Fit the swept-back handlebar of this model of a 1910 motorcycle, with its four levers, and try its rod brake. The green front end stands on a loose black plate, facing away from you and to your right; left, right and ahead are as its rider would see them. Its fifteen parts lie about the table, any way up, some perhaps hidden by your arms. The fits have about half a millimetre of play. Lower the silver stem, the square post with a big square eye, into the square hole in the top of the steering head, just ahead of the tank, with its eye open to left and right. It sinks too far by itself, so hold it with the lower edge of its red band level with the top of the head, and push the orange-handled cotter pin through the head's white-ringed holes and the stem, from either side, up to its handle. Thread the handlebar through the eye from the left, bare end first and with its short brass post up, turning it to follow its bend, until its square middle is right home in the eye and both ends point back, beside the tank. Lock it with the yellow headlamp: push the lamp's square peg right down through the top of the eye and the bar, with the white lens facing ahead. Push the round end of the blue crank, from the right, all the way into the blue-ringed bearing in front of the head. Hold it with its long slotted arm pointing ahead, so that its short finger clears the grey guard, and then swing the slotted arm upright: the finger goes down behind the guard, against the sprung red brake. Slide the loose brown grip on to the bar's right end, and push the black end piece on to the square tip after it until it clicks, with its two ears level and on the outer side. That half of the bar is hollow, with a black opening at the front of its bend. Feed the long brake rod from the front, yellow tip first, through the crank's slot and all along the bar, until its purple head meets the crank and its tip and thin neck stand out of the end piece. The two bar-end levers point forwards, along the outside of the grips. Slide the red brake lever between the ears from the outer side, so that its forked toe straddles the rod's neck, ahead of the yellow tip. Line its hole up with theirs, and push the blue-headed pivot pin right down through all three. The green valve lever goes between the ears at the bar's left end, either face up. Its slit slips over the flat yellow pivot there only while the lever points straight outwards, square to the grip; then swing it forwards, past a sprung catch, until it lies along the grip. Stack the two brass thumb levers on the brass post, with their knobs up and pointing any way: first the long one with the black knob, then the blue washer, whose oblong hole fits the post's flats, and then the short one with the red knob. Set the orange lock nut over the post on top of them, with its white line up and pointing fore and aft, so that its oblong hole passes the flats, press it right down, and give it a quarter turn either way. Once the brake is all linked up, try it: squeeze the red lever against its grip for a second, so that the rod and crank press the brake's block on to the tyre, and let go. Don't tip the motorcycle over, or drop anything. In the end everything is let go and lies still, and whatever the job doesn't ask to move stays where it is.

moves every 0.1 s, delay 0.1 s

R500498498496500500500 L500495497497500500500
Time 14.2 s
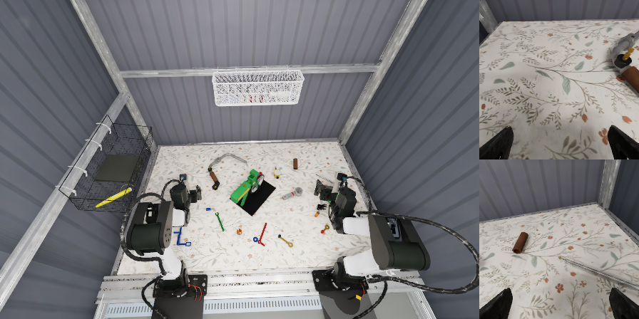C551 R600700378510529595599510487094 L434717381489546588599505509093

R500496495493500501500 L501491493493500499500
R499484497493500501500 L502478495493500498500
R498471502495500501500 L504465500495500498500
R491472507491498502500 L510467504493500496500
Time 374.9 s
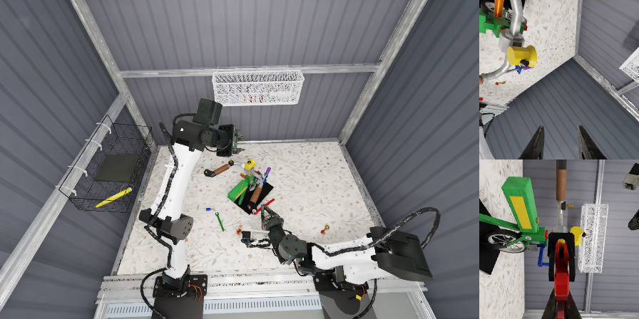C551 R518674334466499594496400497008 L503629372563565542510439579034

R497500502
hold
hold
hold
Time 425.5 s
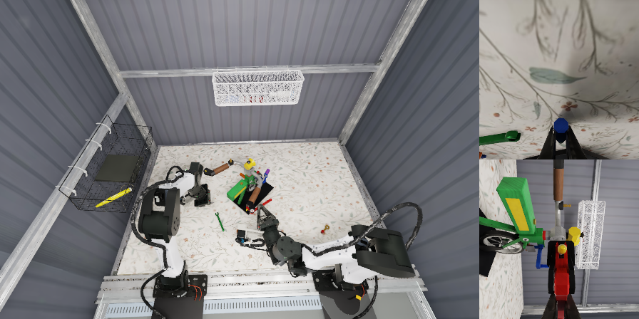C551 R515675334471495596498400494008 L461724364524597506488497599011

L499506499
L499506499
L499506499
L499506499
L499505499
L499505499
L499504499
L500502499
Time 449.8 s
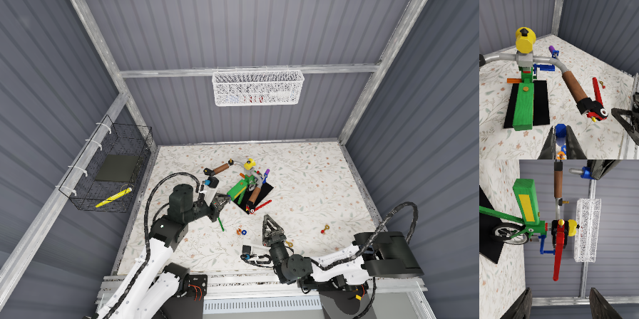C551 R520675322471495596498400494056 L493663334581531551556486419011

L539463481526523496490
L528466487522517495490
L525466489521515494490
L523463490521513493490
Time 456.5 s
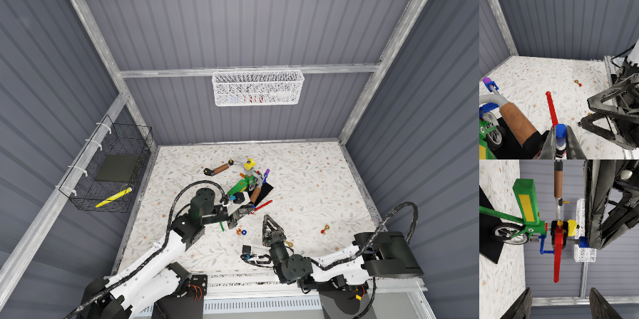C551 R520675322471495596498400494056 L510667326593524527526508404011

L500503499
L502499498
L502497498
L502496499
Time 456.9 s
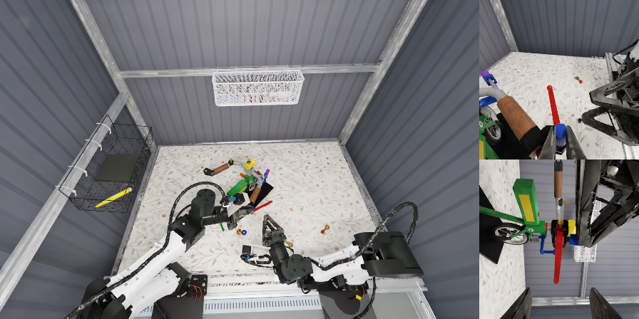C551 R520675322471495596498400494056 L510669326593525528527507404011

L502496499
L502494499
L502493499502501498490
L502493499502501498490
L502493499
L501494499
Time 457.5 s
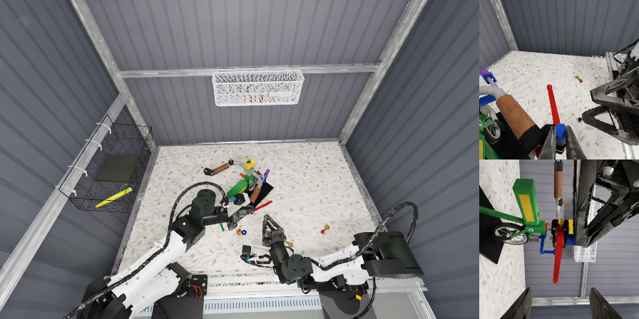C551 R520675322471495596498400494056 L510670326593526528527507404011

L501494499
L501495499
L501496499
L500496499
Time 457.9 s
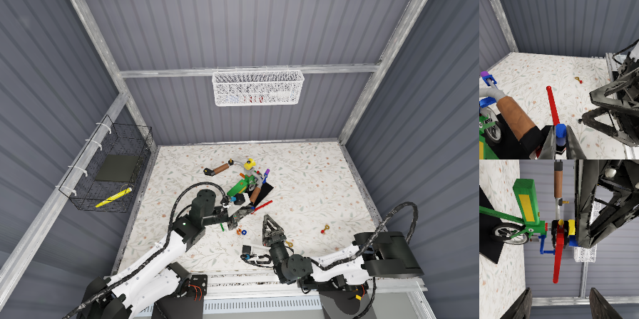C551 R520675322471495596498400494056 L510669326593525528527508404011

L500497500
L500497499
L500498500
L500498500
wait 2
L499501501
L499503502499499500490
L499505501
L499508501
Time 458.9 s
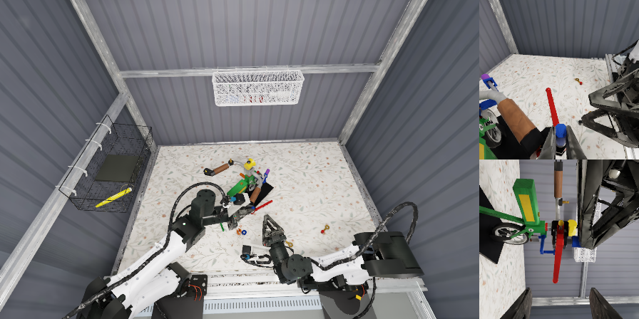C551 R520675322471495596498400494056 L510668326593524528526508404011

L499508501
L499509501
L499509501
L498508501
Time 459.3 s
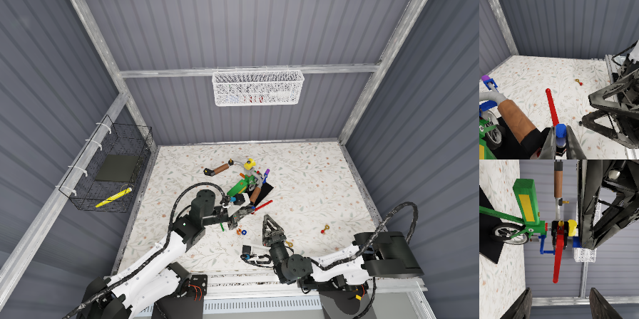C551 R520675322471495596498400494056 L511668326593523528526509404011

L498509501
L498509501
L498508501
L499505501
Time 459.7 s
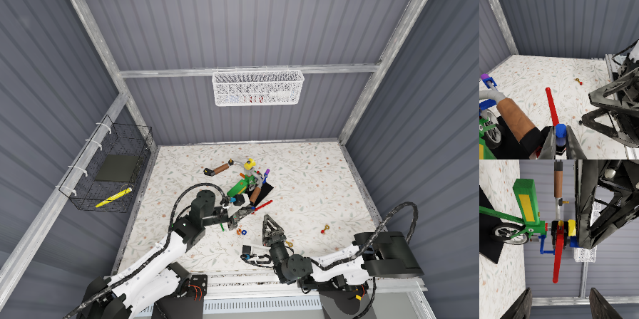C551 R520675322471495596498400494056 L510670326593523528526508404011

L499504501
L500503501
L500503501
L500502501
L500502501
L500502501
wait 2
L500501500500500501528
L500500500500500501528
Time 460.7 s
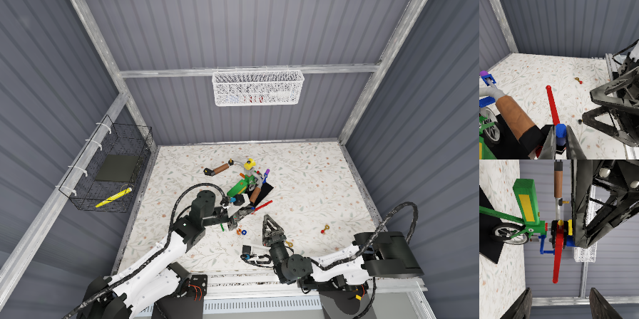C551 R520675322471495596498400494056 L510670326593524528527507404016

L500500500500500501521
hold
L494498496500501500500
L489497493499502501500
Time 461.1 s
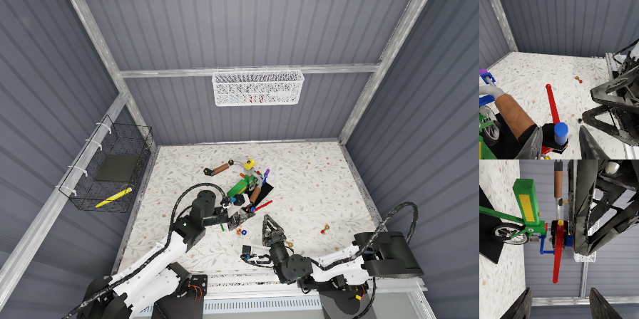C551 R520675322471495596498400494056 L510671326593525528527507404037

L485497491498502500500
L485496488497503500500
R495502497497499502476 L486492490495502499500
R490503494494498505476 L486490493493501498500
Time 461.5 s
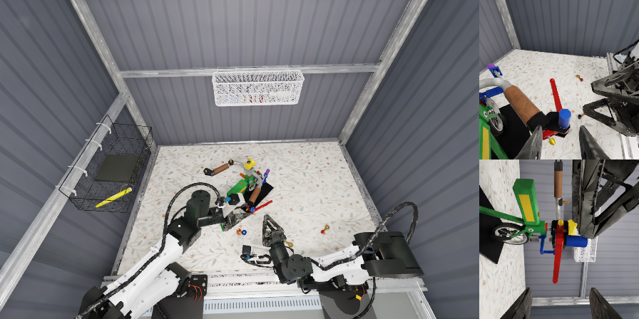C551 R520676321471495596498400494046 L505670326592526529529504404037

R485500491492496508487 L492486497488500497500
R482495489491496511500 L499480499485501496500
R478493488490495513500 L503475502480500495500
R475493487488494514500 L503474505477499495500
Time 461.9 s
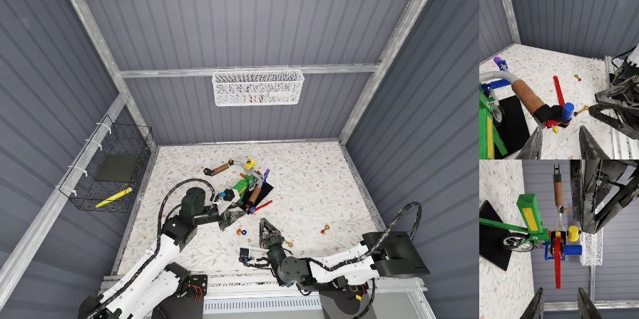C551 R515674318467499594508400502033 L503665326592526529532493405037

R469496490486493514500 L503475508473497495500
R464499492484492514500 L503476509471497495500
R459507496481493513500 L504477509470497495500
R455516500479493511500 L503474508471496494500
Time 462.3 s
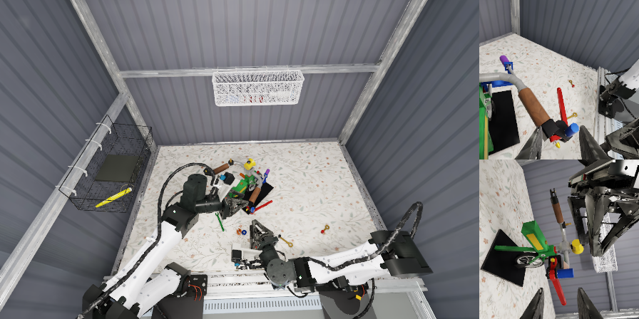C551 R504670314459506591524404517033 L504658332591531527537468413037

R455527504477496509500 L503475508470496494500
R458532508475498508500 L503476508470496494500
R473525507481500506500 L502484503477498495500
R477525508480502506500 L502485503477498495500
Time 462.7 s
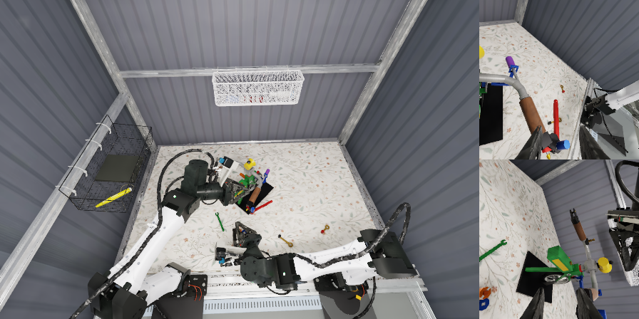C551 R490676315454521586531413538033 L505650338591533526540445427037

R477527509478504507500 L502484504476497495500
R474529512475506508500 L502478509473496495489
R476532512474508507500 L502477510472496494489
R483535511474510506500 L501479509471495494493
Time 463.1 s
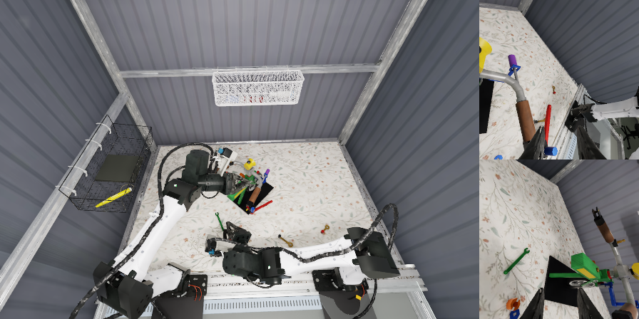C551 R482682317455536582538425554033 L506645342591535524542429443027

R486535510474512506500 L501481508470495494500
R491535510474514505500 L501482507469495494500
R494534510474515504500 L501482507469495494500
R498533509475517503500 L500484507469495494500
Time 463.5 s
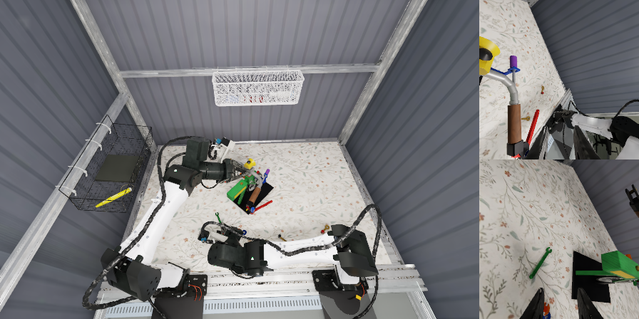C551 R477691320460553575549443566033 L506639348590536522542415467026

R501532508476518503500 L500485507469495494500
R505532507477519502500 L499486507468495494500
R508532507478520501500 L499486507468495494500
R509531506479521500500 L499487506468495494500
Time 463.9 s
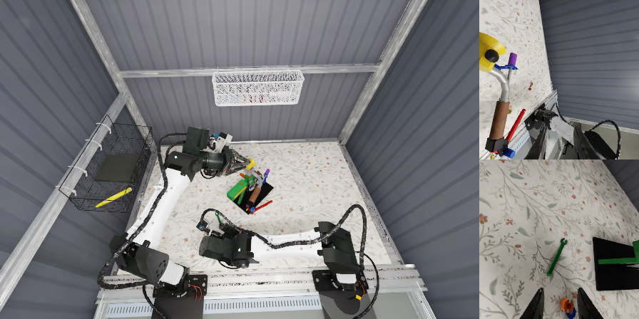C551 R475698322469567567562460568033 L506634355590538520539408495026

R511530506479522500500 L499488505468495494500
R513528504479523499500 L499489504468495494500
R514527503480523498500 L498490504468494494500
R514525502480522498500 L497491504468494494500
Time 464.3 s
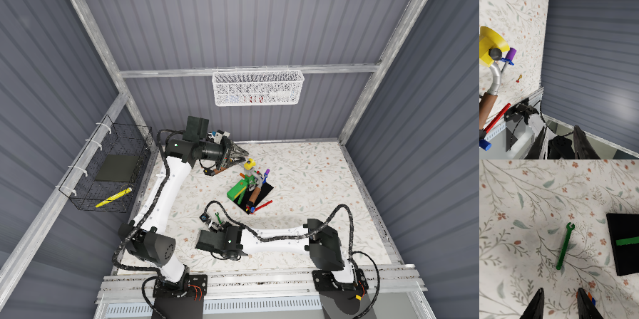C551 R476705324480579558576475560033 L505630360590539518534409522026

R515525501479521497500 L497492504467494494500
R514522502478519497500 L497492504467494494500
R510519503477517498500 L497493504467494494500
R508512504478513500500 L497495503467495494500
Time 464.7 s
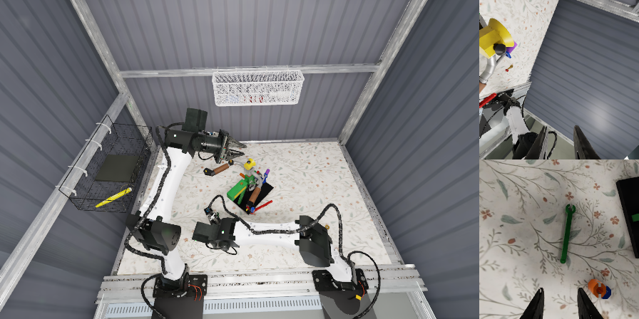C551 R477709325488589544586488549033 L504628366590539517527417548026

R506508504479510501500 L496496503468495494500
R504505506482507502500 L496497502470495494500
R500503507485505503500 L497498500472496494500
R501505505490503501500 L498498496478498495500
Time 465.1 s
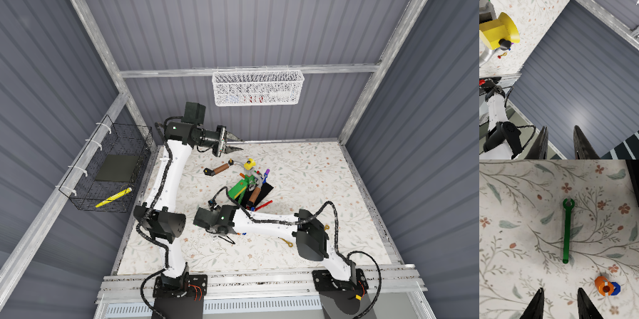C551 R476708328485594529590501543033 L502627370591540515520429568026

R503511504493502498500 L499497495482499495500
R504514503495502497500 L500498494485500496500
R505516504496502496500 L500497495487500496500
R505516507496502496500 L500498496488500496500
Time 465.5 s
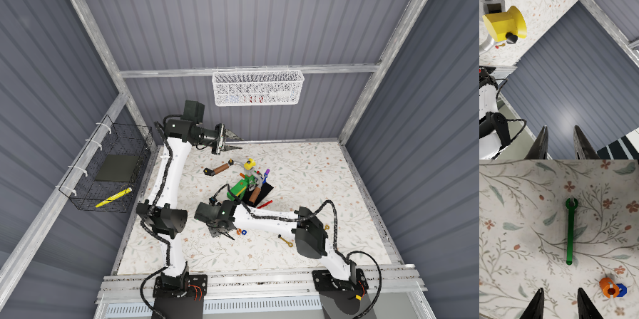C551 R476710328484596525591504542033 L502627371591539513516437576026

R505515508497502496500 L499499496489501496500
R505512507498502497500 L499499497490500496500
R504509505498501497500 L499498499490500496500
R504506504 L500498498491501496500
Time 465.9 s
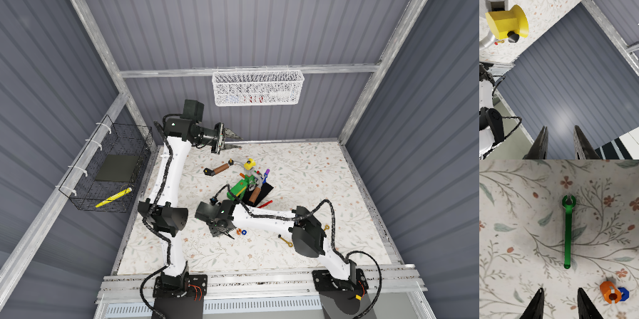C551 R476712329486596523591504541033 L501627372591539513514441579026

R504506504 L501498497492502496500
R504506505 L501500495493502497500
R504506505 L501500493493502497500
R504506504 L501498493494502497500
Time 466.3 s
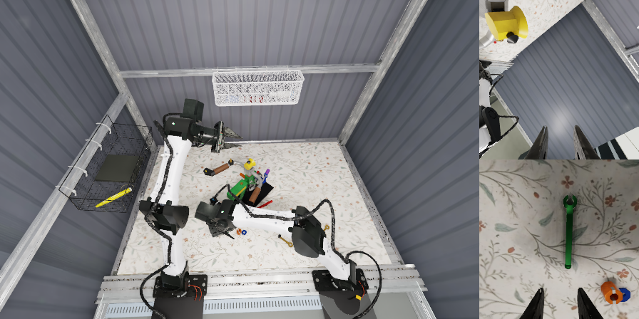C551 R476712329486596523591504540033 L501627373591539513513442580026

R504504503 L501498493494502497500
R503502500 L501498494496502497500
L500499496497502498500
hold
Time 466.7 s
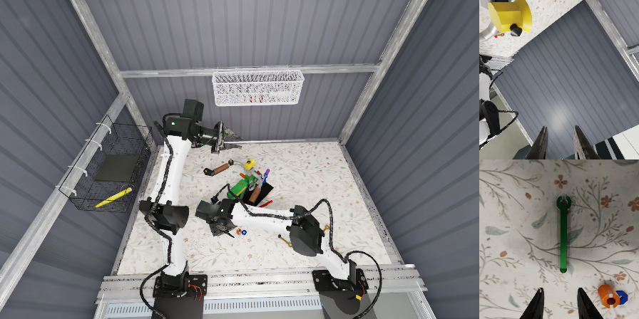C551 R477714330488597522592502540033 L501626372592537510513445582026

hold
hold
hold
hold
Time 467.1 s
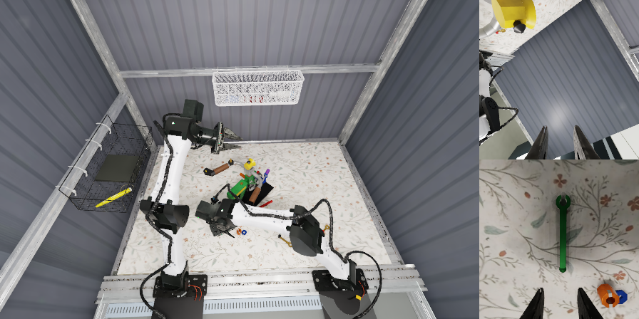C551 R477714330488597522592502540033 L501626371592537509513447584026

hold
R499504503502500500500
R498509506503500500500
R497515508503499499500
R498520509503499498500
R500520508503500498500
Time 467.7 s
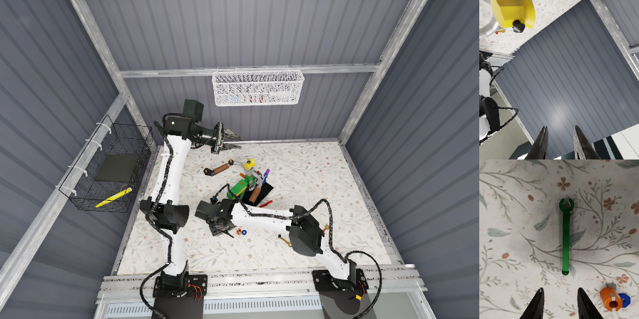C551 R476716330487597522591503540033 L501626371592537509513446583026

R501517508503500498500
R502514509503501498500
R503515508503501498500
R505518508502501497500
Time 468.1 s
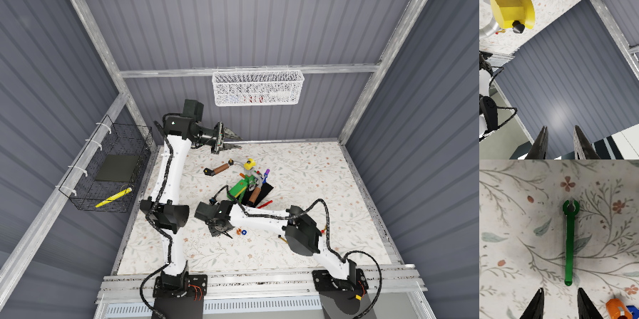C551 R475719331487597523591503541033 L501626371592537509513446583026

R505517508502501498500
R505515507502501498500
R506515506502501497500
R505515505502500497500
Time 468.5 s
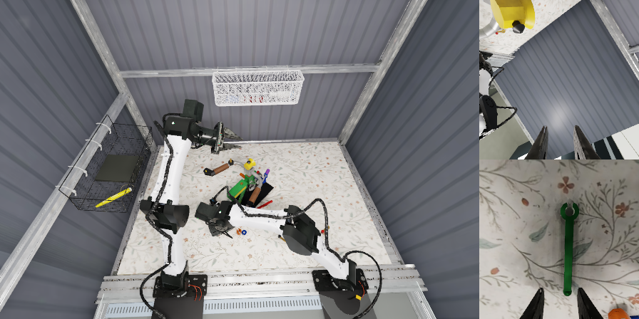C551 R475721332487597523591503540033 L501626371592537509513446583026

R506513504502500497500
R506511504502500497500
R506510504502501497500
R506509504502501497500
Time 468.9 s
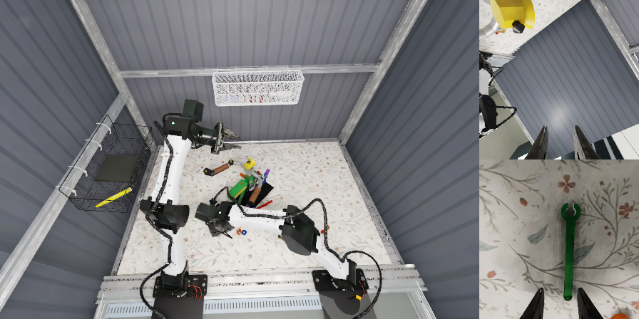C551 R475722332487597523591502541033 L501626371592537509513446583026

R506509504502501497500
R506508503
R504506503
R502502502
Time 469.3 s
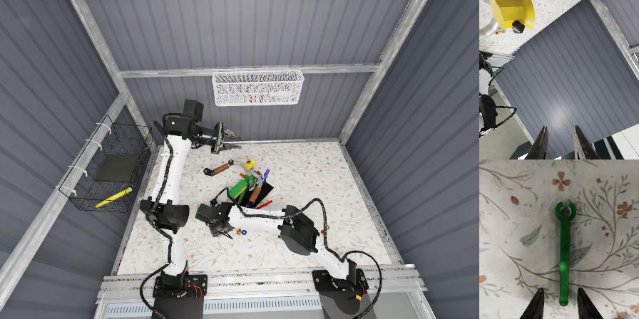C551 R476724333490597524592500540033 L501626371592537509513446583026

hold
hold
hold
hold
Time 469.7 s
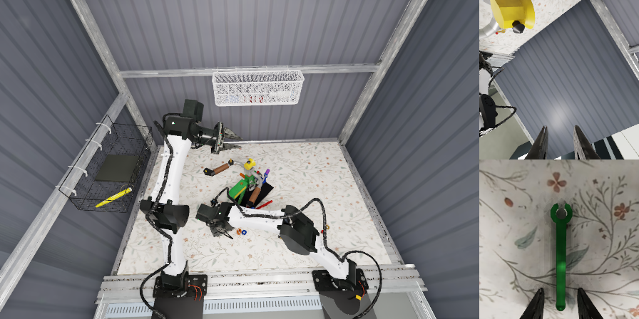C551 R476724333490596525592499540033 L501626371592537509513446583026

R500499500500500501468
R500499499500500501468
R500499499500500500487
R500498500500500500494
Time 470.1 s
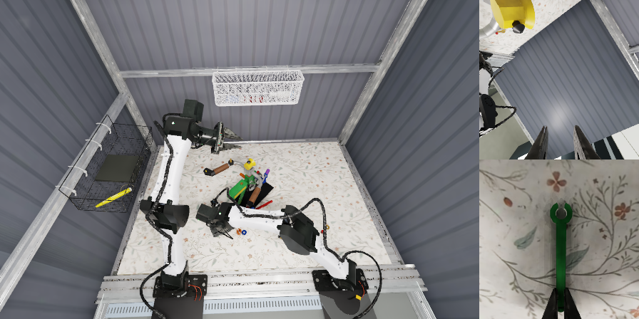C551 R476725333490596525592499540007 L501626371592537509513446583026

R500498500500500500494
R500498499500500500494
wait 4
R500490500 L504502502
R499481500 L508503504501499500500
R491468501502499505494 L511504503
R481458503504498511494 L511504500
R474451502507496517494 L508495495
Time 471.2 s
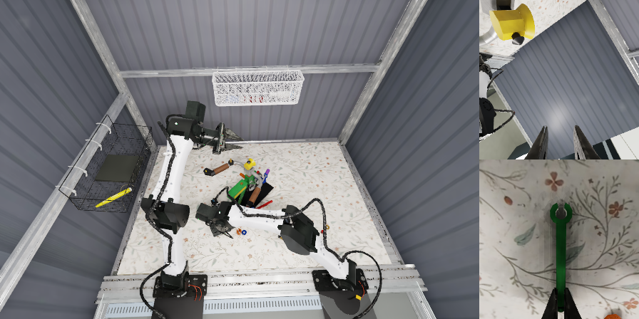C551 R476722333491597524592499540007 L503631374592538509513449585026

R468441500509495521494 L504487492504500499500
R468433500509496525494 L501484491504500499500
R472433498508497525494 L501486492503500499500
R477443496506497522494 L501487492
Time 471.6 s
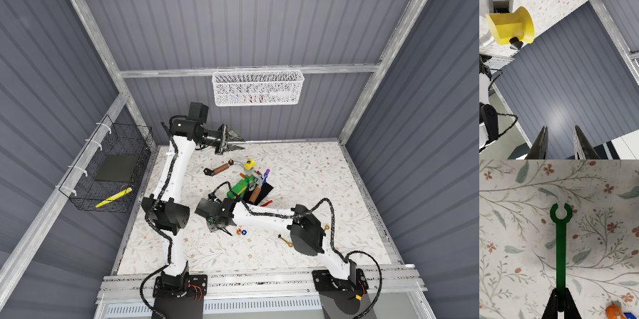C551 R471708335474592530590512542007 L504630374592538509513447584026

R482444493503498521494 L501489492
R487444490501498521494 L501490492
R490442488499499521494 L501491493
R494438485498499521494 L501495496
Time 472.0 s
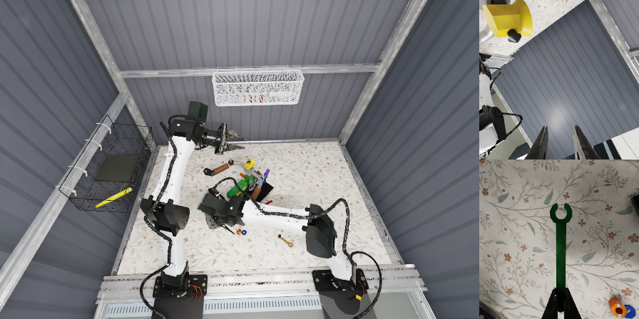C551 R471696333462587533588522543007 L504628372592537510513446583026

R496436484496500522494
R500439483495500521494 L500504503
R503440483494500521494 L500506503
R504441484494500521494 L500505503
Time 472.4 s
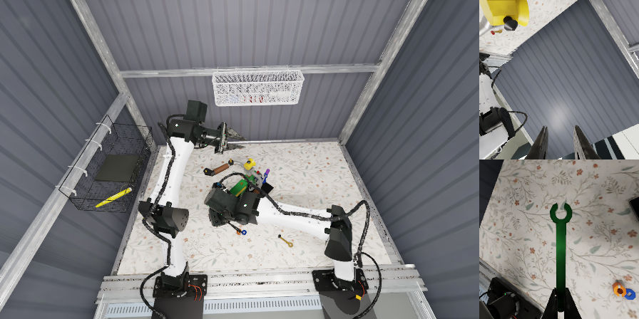C551 R473681330451581531584536540007 L504626372593536510513445582026

R505441484494499521494 L500505503
R500454488496499517494 L500503502
R501453492496499517494 L500503502
R503452495496500518494 L500503502
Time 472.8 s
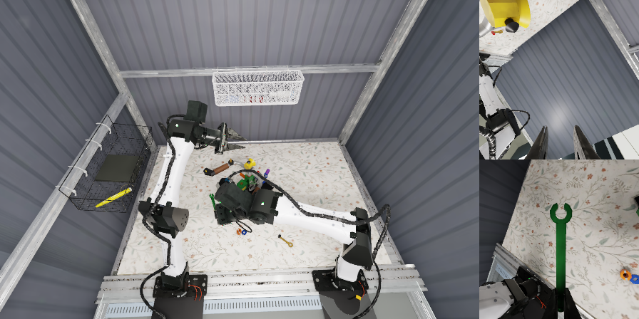C551 R477669326441576527579547539007 L504627372592537510513445583026

R506445495496501520494 L500503502
R504452496498500518494 L500503502
R503447496499500519494 L500503502
R504447497499500520494 L500503502
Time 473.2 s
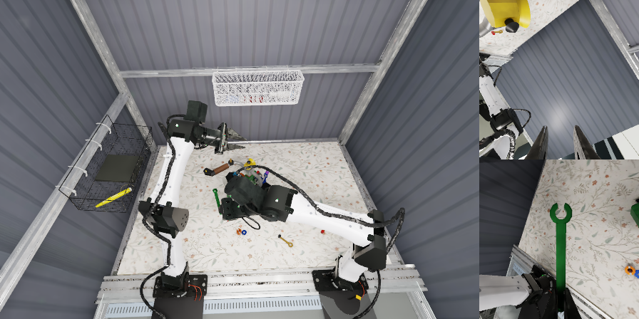C551 R481659326434570527575557535007 L504627372592537510513445583026

R506443499498501521494 L500503502
R503451499499500518494 L500503502
R504447498500500520494 L500502501
R506445498501499521494
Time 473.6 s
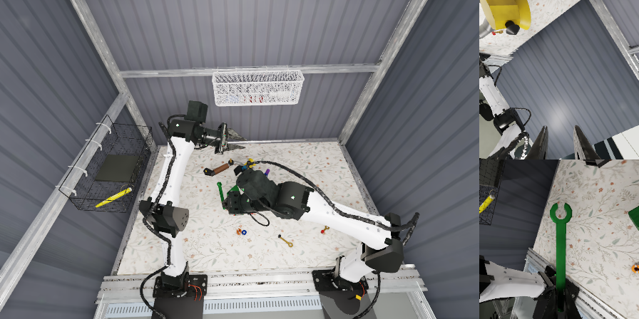C551 R485649326428564528569565532007 L504628372592537510513446583026

R509438498501500523494
R506446498502499520494
R507445499503499520494
R508445501505499520494
